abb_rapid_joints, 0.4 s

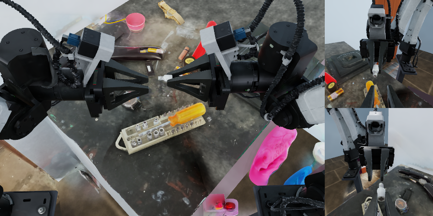R joints 29 83 18 61 -61 -1, 192 -34 189, 0 100 -3, 100 0 -4, 11. L joints -34 81 18 59 55 1, 182 23 189, 1 -100 -4, -100 -2 5, 20. Camera -85 -1 569, 50 -3 -87, -3 -100 2
T_ROB_R: MoveAbsJ [29.3,82.8,18.4,60.8,-60.7,-0.7], vmax, fine, tool0;
T_ROB_R: g_MoveTo 10.5;
T_ROB_L: MoveAbsJ [-33.6,80.8,17.8,58.6,55.5,0.5], vmax, fine, tool0;
T_ROB_L: g_MoveTo 19.5;

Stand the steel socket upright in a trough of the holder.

T_ROB_R: MoveAbsJ [29.1,82.9,17.9,64.5,-61.1,-0.3], vmax, fine, tool0;
T_ROB_R: g_MoveTo 0.0;
T_ROB_L: MoveAbsJ [-33.8,82.4,18.2,63.1,53.3,0.0], vmax, fine, tool0;
T_ROB_L: g_MoveTo 20.3;
